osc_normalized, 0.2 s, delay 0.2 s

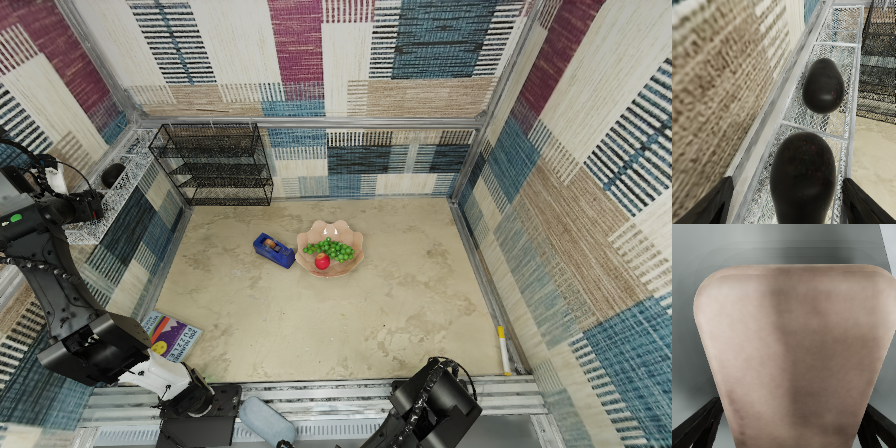R -175 -43 21, 1 -2 -100, 83 -55 1, 92. L 363 558 412, 78 37 -50, 32 -93 -18, 77. Camera -123 -60 895, 64 0 -77, -2 -100 -1

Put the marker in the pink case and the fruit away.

[0.000, 0.000, 0.000, 0.009, 0.004, 0.001, -0.84, -0.001, 0.001, -0.003, 0.000, 0.000, 0.000, -0.70]
